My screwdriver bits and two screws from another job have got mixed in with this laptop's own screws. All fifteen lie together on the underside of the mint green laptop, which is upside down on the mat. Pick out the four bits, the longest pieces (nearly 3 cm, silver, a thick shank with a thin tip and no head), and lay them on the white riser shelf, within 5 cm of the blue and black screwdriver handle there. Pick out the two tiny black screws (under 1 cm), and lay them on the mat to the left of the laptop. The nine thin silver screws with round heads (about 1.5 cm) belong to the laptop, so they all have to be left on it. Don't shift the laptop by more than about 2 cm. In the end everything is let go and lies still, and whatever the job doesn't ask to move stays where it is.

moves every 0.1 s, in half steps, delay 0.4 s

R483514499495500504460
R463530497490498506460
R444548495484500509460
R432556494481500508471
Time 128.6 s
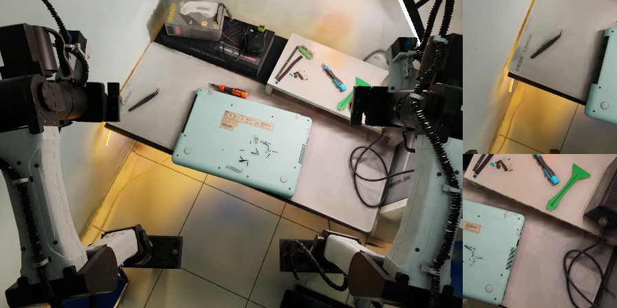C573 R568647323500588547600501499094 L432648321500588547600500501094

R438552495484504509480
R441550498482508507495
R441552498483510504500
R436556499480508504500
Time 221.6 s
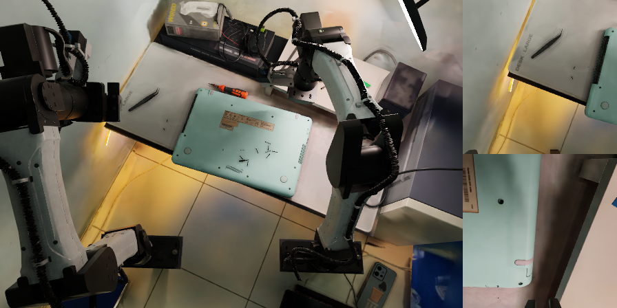C573 R540699352500600505517495598009 L432648321500588547600500501094

R448476445505490503500
R449474446505492503500
R448476445505492503500
R439480431504490502500
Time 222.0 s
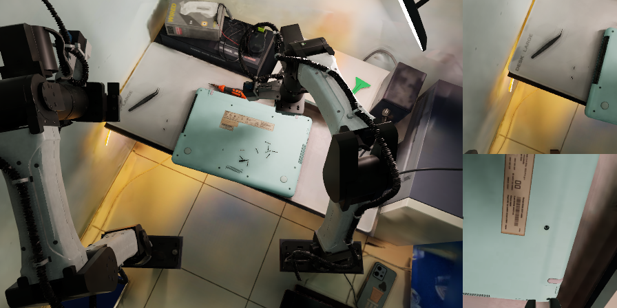C573 R531700343500600503509497600009 L432648321500588547600500501094

R448478442505492503500
R451478445505492503500
R452480443505492503500
R445482431504490502500
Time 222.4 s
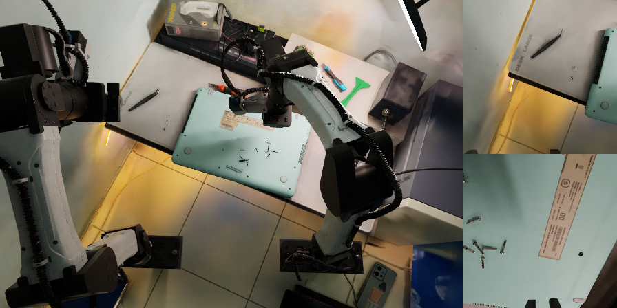C573 R523700335500600501502499600009 L432648321500588547600500501094

R452482441504492502500
R458482447504494502500
R468486453504496502500
R468488453504494502500
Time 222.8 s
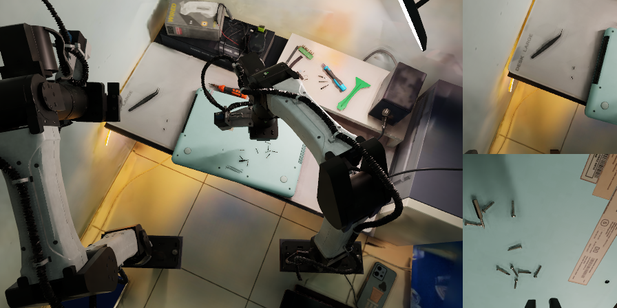C573 R515701326501600500496500600009 L432648321500588547600500501094

R468486453505492503500
R475482464505494503500
R485488473507496505500
R493492482505498503500
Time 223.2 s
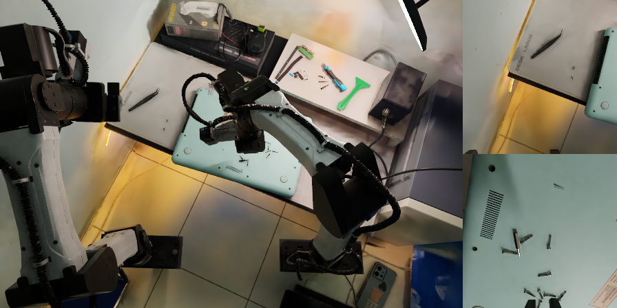C573 R508702319502600498490502599009 L432648321500588547600500501094

R496496485505496503500
R494496487505496503500
R494500487505494503500
R494502487504494505500
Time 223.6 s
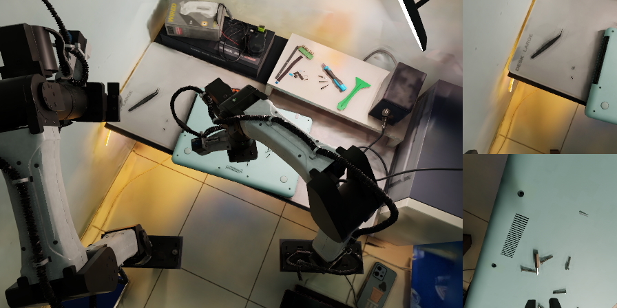C573 R504703314502600498486503599009 L432648321500588547600500501094

R495500488505494503500
R494494490505494503500
R495490488503494503500
R497488490503494503500
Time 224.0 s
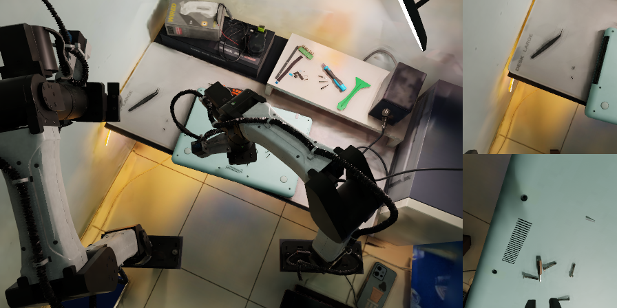C573 R504705314502600498485502599009 L432648321500588547600500501094

R497488490503494503500
R498488488503494503500
R498488488503496503500
R499488493
